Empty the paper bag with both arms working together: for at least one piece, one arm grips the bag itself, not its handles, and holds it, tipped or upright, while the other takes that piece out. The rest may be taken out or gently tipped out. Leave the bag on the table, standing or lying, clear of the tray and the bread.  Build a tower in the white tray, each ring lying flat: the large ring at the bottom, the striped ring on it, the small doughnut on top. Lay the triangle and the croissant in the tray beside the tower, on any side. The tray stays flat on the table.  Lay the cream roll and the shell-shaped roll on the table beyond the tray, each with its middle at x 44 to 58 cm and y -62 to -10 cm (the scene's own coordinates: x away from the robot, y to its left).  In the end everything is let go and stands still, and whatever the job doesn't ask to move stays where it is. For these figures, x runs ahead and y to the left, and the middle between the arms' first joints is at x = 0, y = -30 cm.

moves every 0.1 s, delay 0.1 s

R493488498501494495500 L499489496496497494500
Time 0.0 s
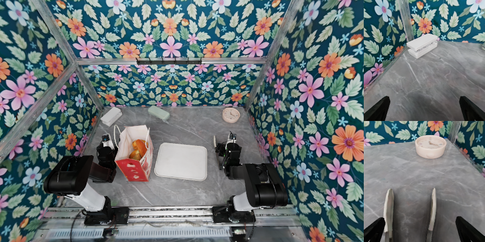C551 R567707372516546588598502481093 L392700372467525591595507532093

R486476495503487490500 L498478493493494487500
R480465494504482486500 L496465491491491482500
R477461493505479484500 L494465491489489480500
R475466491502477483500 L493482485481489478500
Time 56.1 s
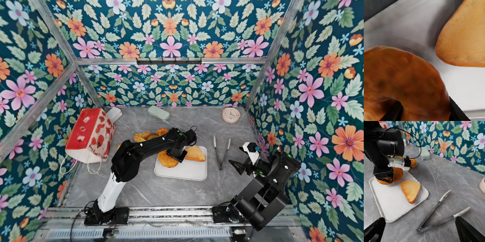C551 R562672337432535564569501572092 L488713351489599510587514453054

L496519491495500502500
L496518491495500502500
L495515491495500502500
L494513490495500502500
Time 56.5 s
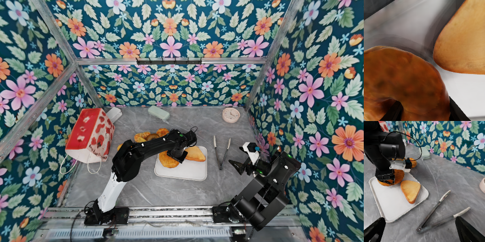C551 R562672337432535564569501572092 L489716351490599510587514453054

L497511489495500502522
L499510487495500502522
L501509487495500502514
L499509488495499502500
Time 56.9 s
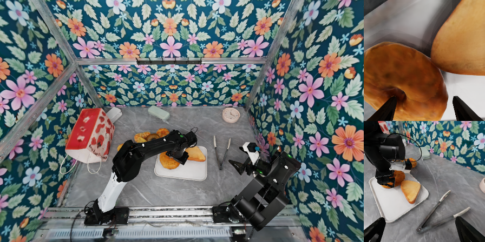C551 R562672337432535564569501572092 L490716350490599510587514452075

L498508490495499502500
L497506492495498501500
L496506493495498501500
L496506493495498501500
L496506493495498501500
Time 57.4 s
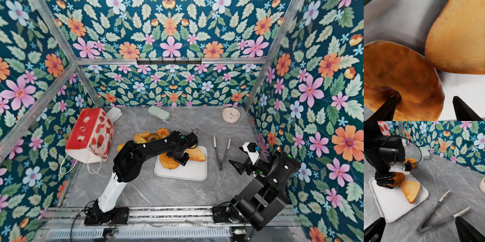C551 R562672337432535564569501572092 L490717349489599510587514452076

L496505493496499501500
L496504494496499502500
L496503495497499502500
L496503497
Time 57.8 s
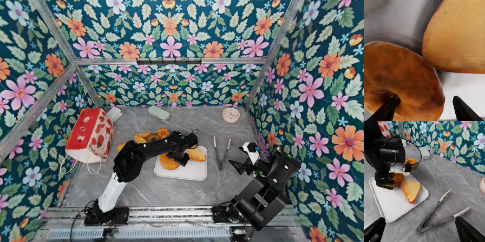C551 R562672337432535564569501572092 L490718348489599507587513452076

L498500499
L499498500
L500498501
L500498502
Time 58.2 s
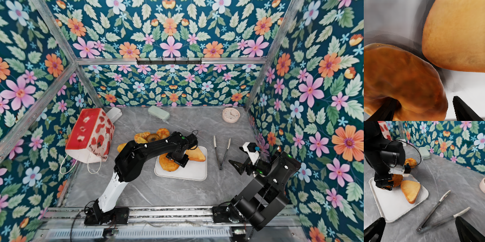C551 R562672337432535564569501572092 L489719347488599505587513453076

L500498502
L500498502
L501498502
L501498501
L501498502
L500498502
L500486502
L500475501
L500456503505502499509
L497443505509503499509
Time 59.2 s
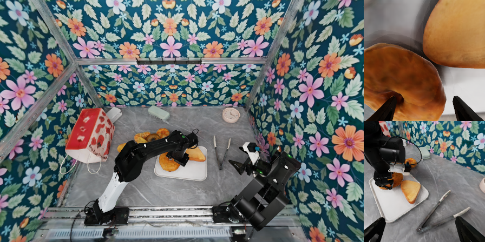C551 R562672337432535564569501572092 L490715348488599506587513453080

L489451517512504499506
L484460529514505498500
L482473537513506498500
L479485544513506499500
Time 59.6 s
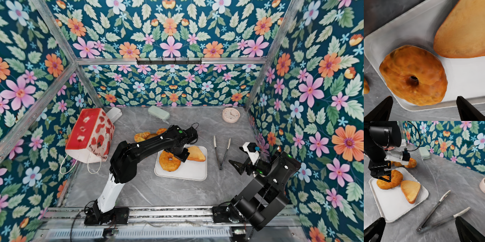C551 R562672337432535564569501572092 L487703353490598516586517452085

L479493547513506499500
L481494547514507499500
L489491538512507498500
L491488540513507497500
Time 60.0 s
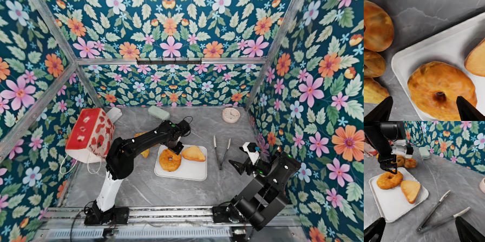C551 R562672337432535564569501572092 L479705366488597523584522451085

L490487542514507496500
L488488544515507497500
L488489539513506497500
L493493533513506497495
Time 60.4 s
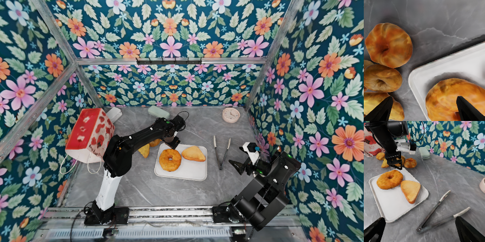C551 R562672337432535564569501572092 L474706376490595530583525450085

L498497527512506497495
L499500523512505497490
L500498522511504497490
L499496521511503496490
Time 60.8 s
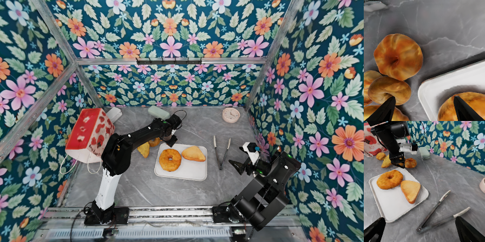C551 R562672337432535564569501572092 L473710381491593535581527448073

L500493520511503496490
L500494517510503497490
L501492516509503497494
L501491517509502497500
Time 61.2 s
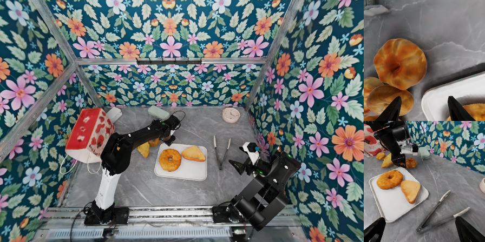C551 R562672337432535564569501572092 L472712384493592539580528447061

L500492516509502497500
L499492513508501498500
L500492510507501498500
L501489509507501498500
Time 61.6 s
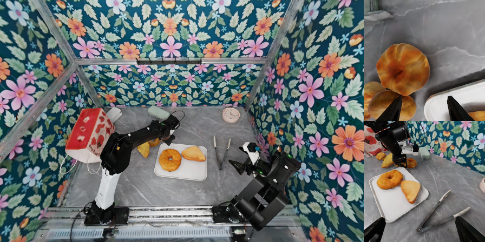C551 R562672337432535564569501572092 L471713386494591541580529448061

L501490508506501498500
L501490507506501498500
L501489507506501498500
L501489507505501498500
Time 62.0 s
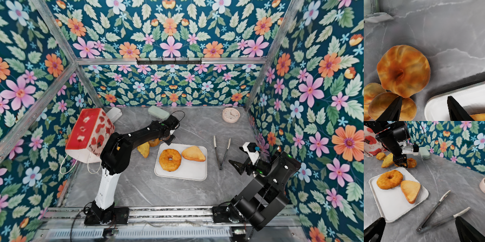C551 R562672337432535564569501572092 L471713386494590542580530448061

L501488506504501498500
L501490505503500498500
L501496502
hold
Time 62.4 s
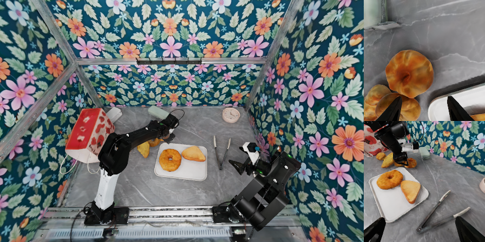C551 R562672337432535564569501572092 L472709388496588546580531449061

L500503499
L500503499
L500503499
L500503498
L500503499
L500503499
L500503499
L500503499
L500503499
L500512504
L500521510
L500526512
L500529514
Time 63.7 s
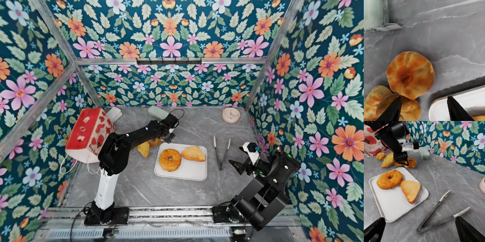C551 R562672337432535564569501572092 L471712389495589546580531449061

L502526513
L504521514
L505515512
L504512509
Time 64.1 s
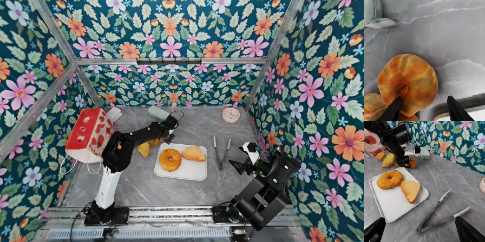C551 R562672337432535564569501572092 L471717392495589546580531449061

L503510505500501499495
L503509504499501499495
L503509503499501500490
L503509502499501500490
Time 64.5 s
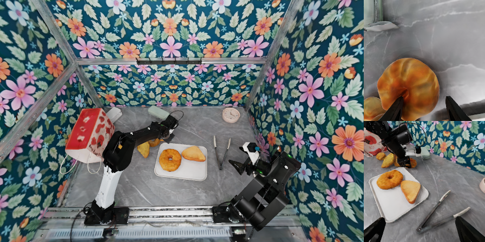C551 R562672337432535564569501572092 L471718393495588547580531450053

L503509501499501500490
L502507499498501500490
L502506498498501500490
L501505497498501500490
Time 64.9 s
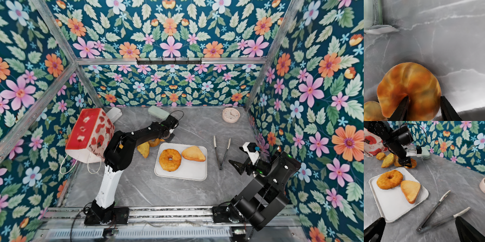C551 R562672337432535564569501572092 L471718394495588548580532450038

L500505496498501500490
L500505496498501500490
L499505496498500500490
L498504496498500501490
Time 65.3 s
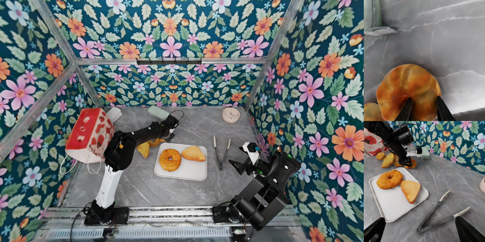C551 R562672337432535564569501572092 L471719394496588548580531449030

L498504496498500501495
L498504496498500501495
L504493494498500501495
L509482492498500501505
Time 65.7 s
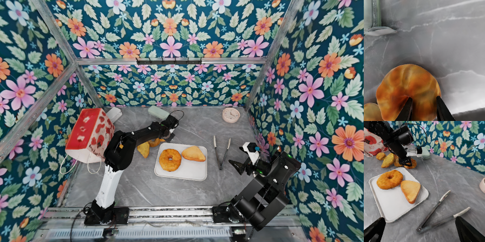C551 R562672337432535564569501572092 L472718394497588547580531449030

L513473490
L518463490
L521455492
L521451494504498499500
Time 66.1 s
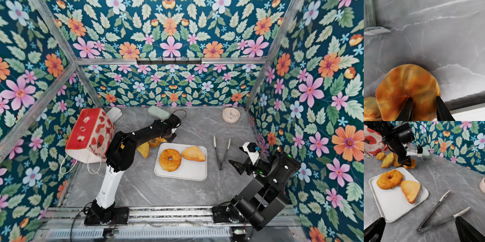C551 R562672337432535564569501572092 L476713391496590543579529446030

L512462497504497499500
L504475499503497500500
L497484502503496501500
L497484505504497500500
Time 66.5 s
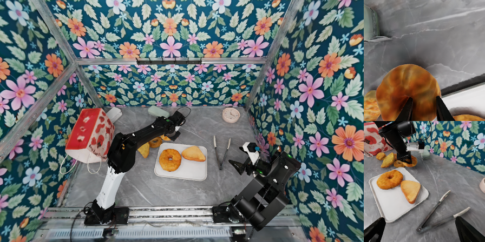C551 R562672337432535564569501572092 L480708388496591541579528445029

L499482507506497499500
L500481509507497499500
L501481509507497499500
L501482508506498499500
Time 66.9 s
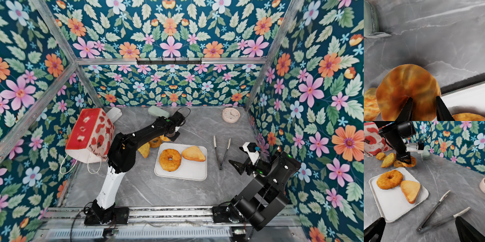C551 R562672337432535564569501572092 L479707389495590542579530447029

L501486505504499499500
L501490502
L501492500
L501493500
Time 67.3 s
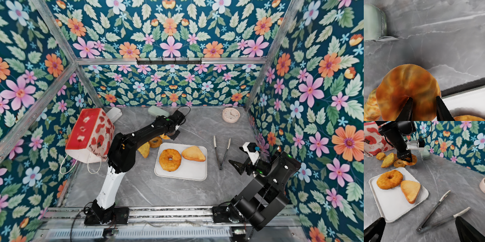C551 R562672337432535564569501572092 L479706390494589545580531449029

L501494500
L501494500
L501494500
L501495499
L501497499
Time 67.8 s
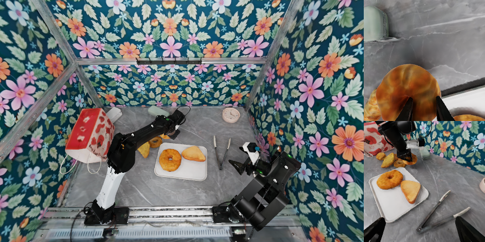C551 R562672337432535564569501572092 L479704390495589546580531449029

hold
L501502499
L501502499
L500502499
L500503500
L500502500
L500502500
L500502500
L500502500
L502496486500501500500
L504490472500502500500
L505486462499503500500
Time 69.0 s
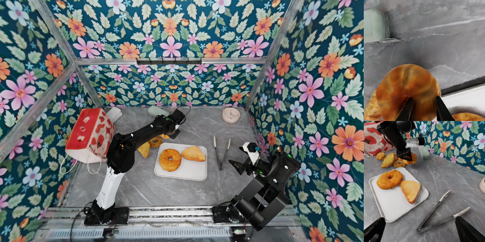C551 R562672337432535564569501572092 L480703388495589545579531448029

L506484457500503499500
L503487457
L499496459500501501500
L499503459
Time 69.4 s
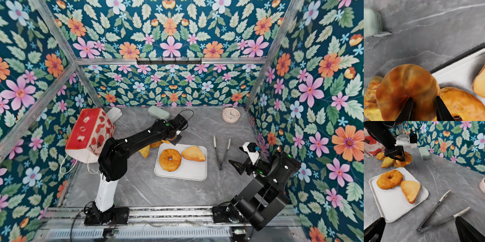C551 R562672337432535564569501572092 L484696374500589546577530443029

L500507459500500501500
L500508460500500501500
L502507461501500500500
L502507461502500499500
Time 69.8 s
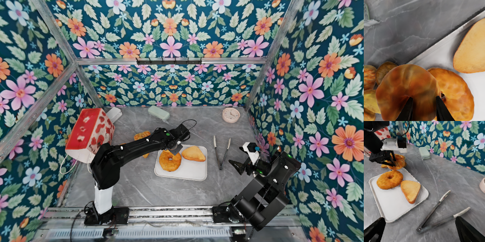C551 R562672337432535564569501572092 L485697359500590544574530440029

L501507464
L499511474
L498514485502497500500
L496519495502497501500
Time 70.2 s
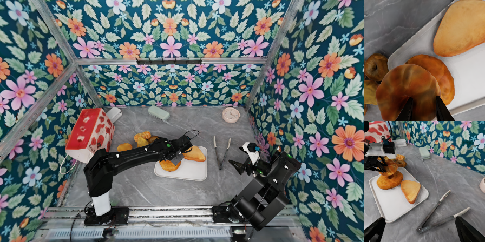C551 R562672337432535564569501572092 L487698348503589545573529438029

L495522499501497501500
L495522501
L496524501
L496520501
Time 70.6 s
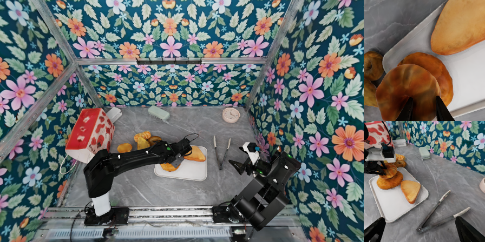C551 R562672337432535564569501572092 L487702348503589545574529439029

L496517501
L495515501
L494515500500498503500
L496515497500498503522
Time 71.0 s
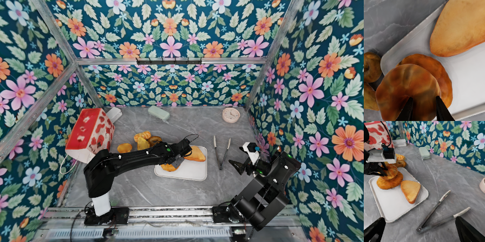C551 R562672337432535564569501572092 L487703348504589546574528439029

L499514495500498504522
L499513495500499503514
L499512497499499503500
L497503497499499503500
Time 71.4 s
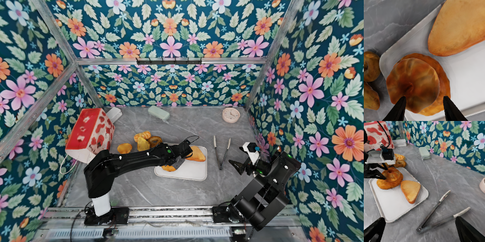C551 R562672337432535564569501572092 L488703347504588547574529440050

L496493495499499504500
L496475491499499504509
L497458489499499503509
L496465491500499502505
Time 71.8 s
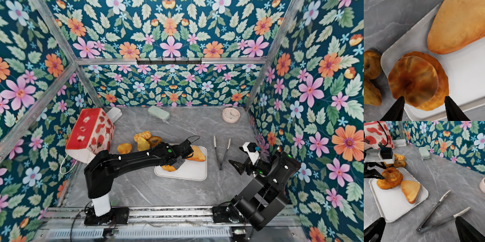C551 R562672337432535564569501572092 L489698346503589546574529439058

L491479493
L488494495499498504500
L490501497499498504500
L493501498499499503500
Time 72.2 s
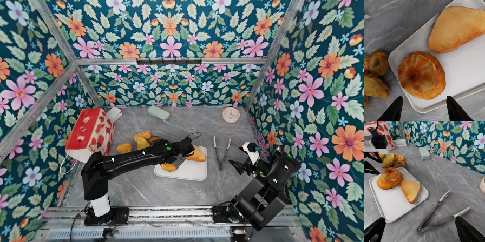C551 R562672337432535564569501572092 L488692344503589546574529440058

L495501499
L497500500
L498500500
hold
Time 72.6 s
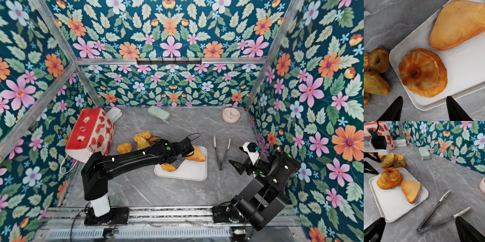C551 R562672337432535564569501572092 L487693344501589546574530440058

hold
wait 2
L493503513498493498500
L485506525495486495500
L485507524495486495500
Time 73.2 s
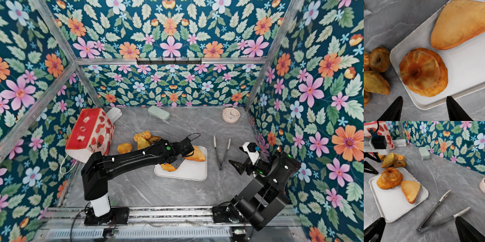C551 R562672337432535564569501572092 L486692346500589546577529443058

L481512528492483495500
L483517526490482495500
L489517519490486495500
L485519522490484495500
